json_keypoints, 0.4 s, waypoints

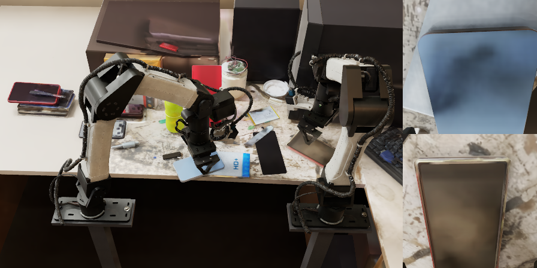R 251 -304 75, 1 0 -100, 79 -62 1, 93. L 169 37 38, 2 0 -100, -91 -41 -2, 93. Camera -661 4 1019, 69 2 -73, 3 -100 0
{"right": {"points": [249.6, -304.7, 194.7, 206.7, -269.5, 74.2, 295.6, -339.0, 75.2]}, "left": {"points": [166.9, 37.2, 157.9, 117.7, 13.9, 36.9, 221.2, 59.9, 39.0]}}

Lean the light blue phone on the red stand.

{"right": {"points": [245.0, -304.8, 222.8, 201.2, -269.3, 102.5, 291.0, -339.5, 103.1]}, "left": {"points": [166.6, 39.4, 141.2, 115.9, 14.6, 20.9, 220.0, 61.1, 21.5]}}
